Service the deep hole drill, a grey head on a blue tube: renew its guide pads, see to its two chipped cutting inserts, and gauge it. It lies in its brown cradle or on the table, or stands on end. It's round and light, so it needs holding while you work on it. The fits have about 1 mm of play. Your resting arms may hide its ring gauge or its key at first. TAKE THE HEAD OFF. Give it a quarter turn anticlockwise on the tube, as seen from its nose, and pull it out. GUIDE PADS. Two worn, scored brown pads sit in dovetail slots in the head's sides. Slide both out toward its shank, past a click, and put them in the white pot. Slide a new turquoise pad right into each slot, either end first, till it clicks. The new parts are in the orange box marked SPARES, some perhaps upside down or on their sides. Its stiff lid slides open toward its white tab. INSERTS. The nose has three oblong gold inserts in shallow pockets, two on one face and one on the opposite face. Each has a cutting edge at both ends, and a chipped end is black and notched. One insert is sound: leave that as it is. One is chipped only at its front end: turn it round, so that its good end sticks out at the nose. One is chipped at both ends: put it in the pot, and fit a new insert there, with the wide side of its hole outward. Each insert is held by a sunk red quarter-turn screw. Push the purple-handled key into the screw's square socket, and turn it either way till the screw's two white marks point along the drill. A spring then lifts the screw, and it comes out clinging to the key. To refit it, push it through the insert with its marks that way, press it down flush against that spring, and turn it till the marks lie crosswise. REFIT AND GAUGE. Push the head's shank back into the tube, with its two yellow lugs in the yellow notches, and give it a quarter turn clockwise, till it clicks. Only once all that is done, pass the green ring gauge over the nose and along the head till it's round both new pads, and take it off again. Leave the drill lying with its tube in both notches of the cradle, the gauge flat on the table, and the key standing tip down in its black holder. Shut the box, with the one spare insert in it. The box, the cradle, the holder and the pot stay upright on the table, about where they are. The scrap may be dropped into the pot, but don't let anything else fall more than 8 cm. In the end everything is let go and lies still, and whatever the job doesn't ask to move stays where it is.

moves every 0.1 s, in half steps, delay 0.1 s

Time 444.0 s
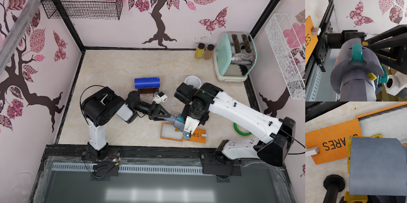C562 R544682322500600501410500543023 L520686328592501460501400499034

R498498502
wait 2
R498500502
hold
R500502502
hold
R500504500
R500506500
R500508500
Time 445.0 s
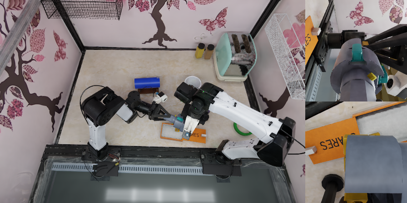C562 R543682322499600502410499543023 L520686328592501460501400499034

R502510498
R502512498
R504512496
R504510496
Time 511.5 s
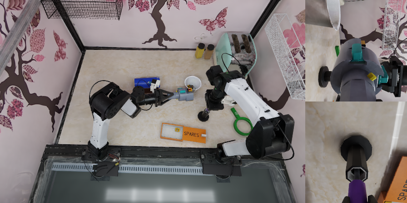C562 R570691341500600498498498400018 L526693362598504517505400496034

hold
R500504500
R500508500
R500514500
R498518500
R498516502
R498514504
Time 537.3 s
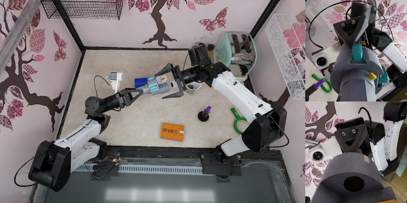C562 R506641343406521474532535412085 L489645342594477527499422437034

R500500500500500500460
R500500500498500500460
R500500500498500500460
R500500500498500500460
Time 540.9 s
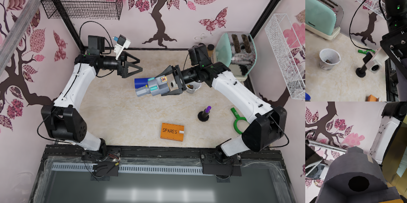C562 R506641343406521475532535412073 L487642373596526509519459411094

L502586506514516537500
L501582516516516535500
L504570526514514531500
L506584532514514531500
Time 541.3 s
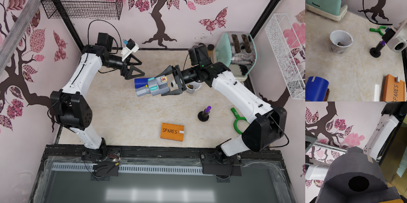C562 R506641343406521475532535412073 L488653377590543505519471406094

L504590532514512531500
L504586534514512531500
L506590536514512531500
L505592538514512529500
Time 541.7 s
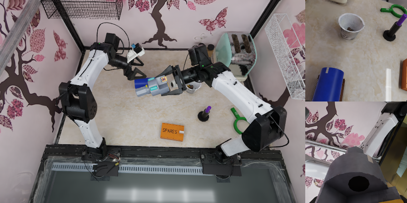C562 R506641343406521475532535412073 L489664383583555503517481403094

L505596538514512529500
L503594538514510527500
L504584534515510523500
L502570530513508519500
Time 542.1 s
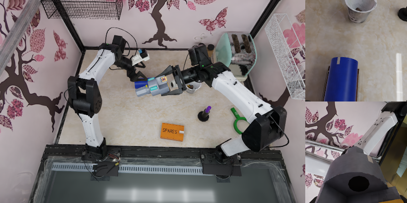C562 R506641343406521475532535412073 L490677388575566503514489402094

L502560524511508515500
L503552520507506512500
L503540514505504508500
L505534512503504508500
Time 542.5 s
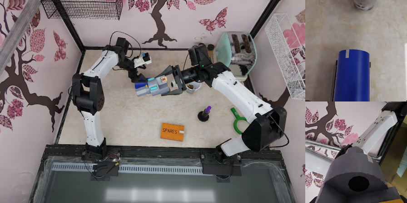C562 R506641343406521475532535412073 L490684392570571505511496401094

L505530512504504506500
L507532512504504506500
L507536512504504506500
L505532508502504506500
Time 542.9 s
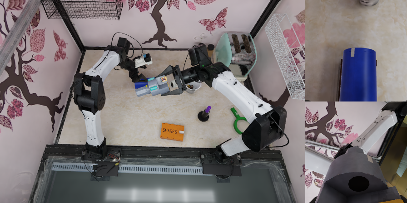C562 R506641343406521475532535412073 L490686394568573507510499401094

L506526504
L504522502
L504522498
L502526494494502502500
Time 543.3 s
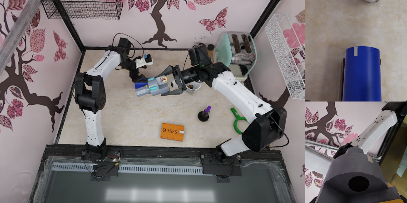C562 R506641343406521475532535412073 L490687395567574507510501400094

L503528492494502502500
L503528492494502502500
L503526492494502502500
L503528492492502501500
L503528492492502501500
L503528492492502501500
L503524492494502502500
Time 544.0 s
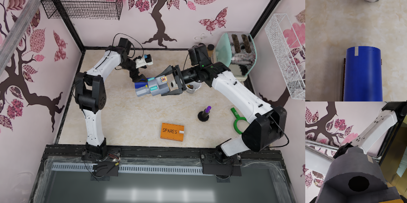C562 R506641343406521475532535412073 L490688395567574507509501400094

L503516492
L501508492
L500504496
hold
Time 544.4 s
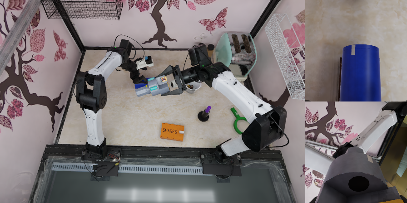C562 R506641343406521475532535412073 L491690394566575505509499400094

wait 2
L504504500
L510508499498498498500
L524520500
L534528500
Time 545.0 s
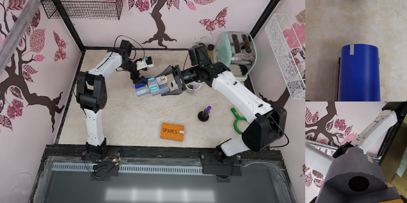C562 R506641343406521475532535412073 L491691393566575504508499400094

L538534502500500496500
L534540506
L519544509
L509542513
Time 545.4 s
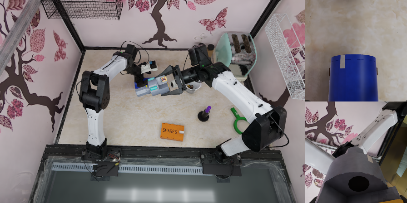C562 R506641343406521475532535412073 L497698392567574502506498400094

L505528512500494498500
L505522512
L503520512
L503522508
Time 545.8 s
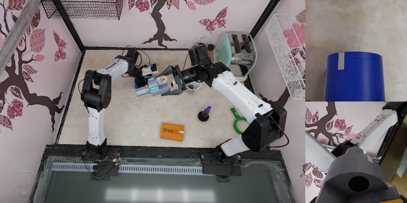C562 R506641343406521475532535412073 L497703392567574503507498400094

L504518506
L504516506
L503512508
L502516506
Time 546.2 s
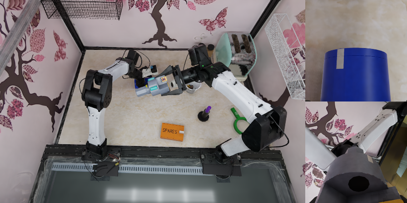C562 R506641343406521475532535412073 L497706393567574503507498400094

L502516506
L502520506
L502524504
L502524504502500500500
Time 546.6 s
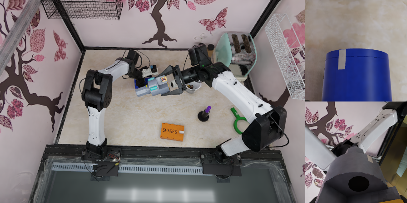C562 R506641343406521475532535412073 L497706393567574503508498400094

L500524504
L500524504
L500524504
L500524504
L500524504
L500524504
L500524504
L500524504
L500524504
L499520508502500504500
L501514510503500510500
L499514510501498520500
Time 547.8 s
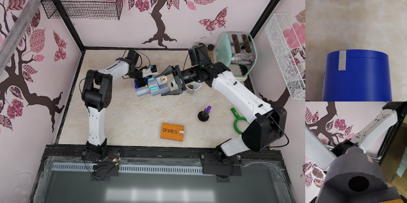C562 R506641343406521475532535412073 L497706393568574504508498400094

L497514510500498532500
L495514508498498536500
L490510503498498536500
L486506501498498528500
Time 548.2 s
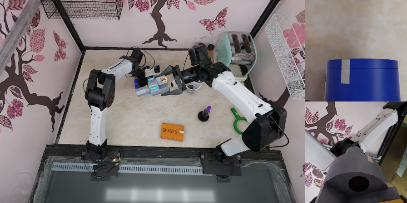C562 R506641343406521475532535412073 L499708394558581504507499400094

L484504501499496520500
L486506499499498512500
L488508499499498508500
L492506499
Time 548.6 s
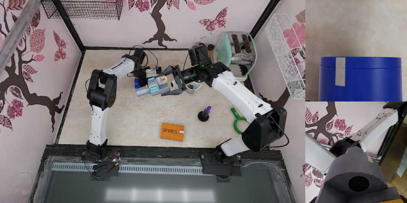C562 R506641343406521475532535412073 L498709393551586503508499400094

L494506500
L494504500
L496504500
L496504500
L496504500
L496502500
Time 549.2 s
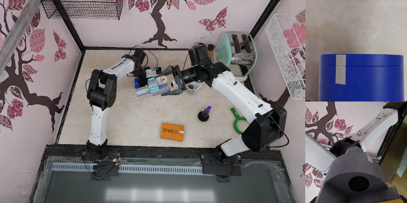C562 R506641343406521475532535412073 L497710393550587503508499400094

hold
hold
hold
hold
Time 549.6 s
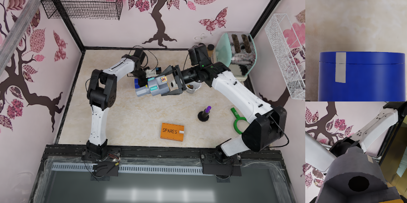C562 R506641343406521475532535412073 L497710393549587503508499400094

hold
hold
hold
L500498500500500500460
L502498500500500500460
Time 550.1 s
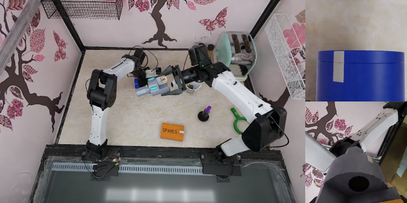C562 R506641343406521475532535412073 L497710393549587503508499400084

L502498504502500500460
L500500502500500500460
L500500502500500500460
L500500502500500500460
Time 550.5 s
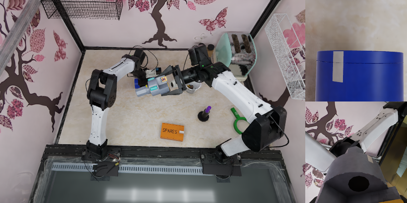C562 R506641343406521475532535412073 L497710393549587503508498400064

R510510499506498500490 L502490506502500498490
R518518497510496501490 L503482508
R540538495522494503490 L503468508
R557554494530492504490 L501456508
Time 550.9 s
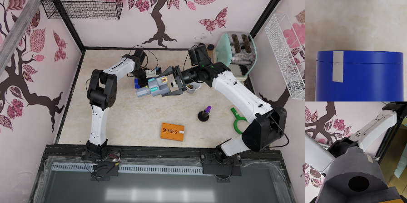C562 R507642343406522474532539414073 L497710393549587502508498400064

R551552491524492504490 L501454508
R553558487526488504490 L504434506506500496490
R557562486532484506490 L506416504506502494490
R547552485524484506490 L506418506509502493490
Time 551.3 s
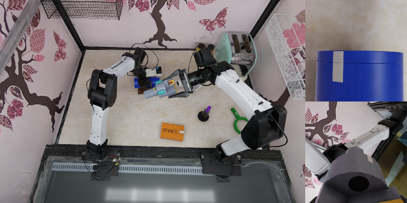C562 R515649345406526477534552422073 L496708393547588500508496400064

R553550491530486506490 L497414484509500489490
R553542493538482508490 L487414457505498486490
R552536501541482511490 L478414432505496480490
R549534509540484509490 L479408426510494473490
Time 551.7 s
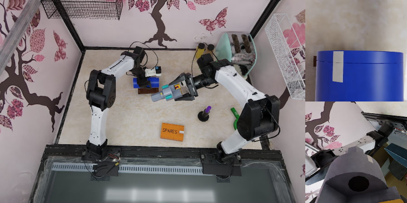C562 R523659347407529476537566434073 L494705388546589498508493401064

R540530503534486506490 L482414435512492469490
R536526506534486506490 L490420441513488461490
R535526514536486504490 L500426444511486453490
R529520514526488504490 L507430456511488457490
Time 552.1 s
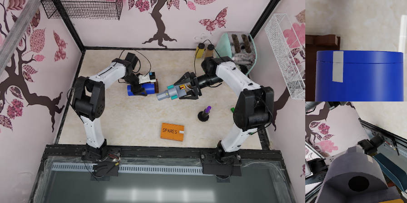C562 R529665351408530477538580453073 L488701374552586498511491401064

R529522522528488504490 L528428476509488451490
R526522530530486504490 L548426495512488447490
R525522546536484504490 L554432506509490449490
R522522556538484502490 L553434514509492454490
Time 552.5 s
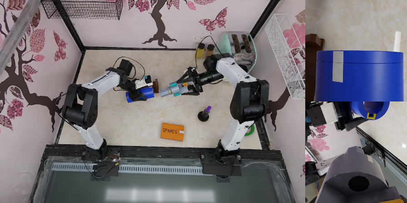C562 R533669359408533478538589473073 L489700367563578500517487402064

R516516557536486502490 L545432519512496463490
R511510551530486502490 L533434516512500469490
R508506537520490503490 L524440508512502475490
R502506526512492503490 L520444503509502479490
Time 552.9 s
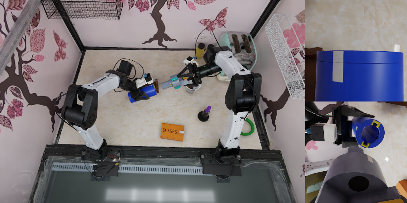C562 R534672372409537481537593500073 L492698369570571504520486403064

R499506514504494500490 L520446503509502481490
R497504512500494500490 L518448503509502481490
R498504502 L516450503511502483490
R498508498492498499490 L512460501509502487490
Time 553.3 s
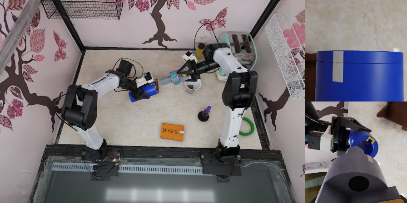C562 R534673379409538483536593511073 L493696369573568505519486403064

R497512492486498499490 L508476501505502492490
R494512494486498499490 L504496500
R494512494486498499490 L500506500
R497508490486500499490 L498506500
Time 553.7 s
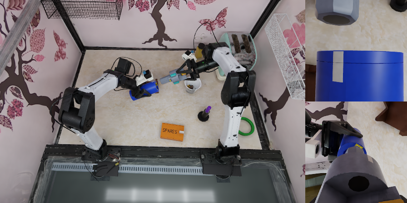C562 R533675381409538483536592512073 L494691369576564506518488402064

R499504486488500499490 L498506502
R499498480488500499490 L498506500
R500494474486500499490 L500506500
R500492470484500499490 L500506500
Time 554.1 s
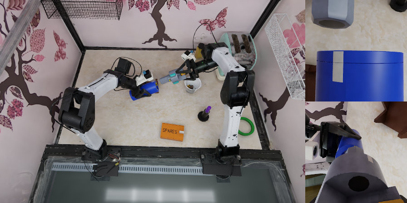C562 R533675381409538483536592514073 L494691369576564506518488402064

R500490470484500499490 L498506502
R500488472486500499490 L498506502
R502486472486500499490 L498506502
R502486472486500499490 L500506500
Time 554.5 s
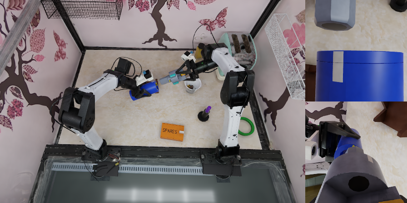C562 R533676381409538482536592513073 L494691369576564506518488402064

R502486472486500499490 L500506500
R500486472486500499490 L500504500
R502484476488500499490 L498504502
R501482480492500499490
R501486488
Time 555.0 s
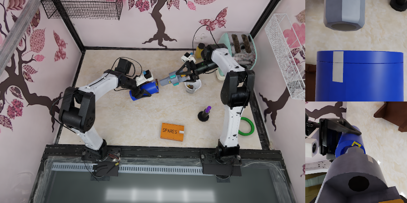C562 R533676379409537481536593509073 L494691369576564506518488402064

R501492492
hold
R498504500
R498504502
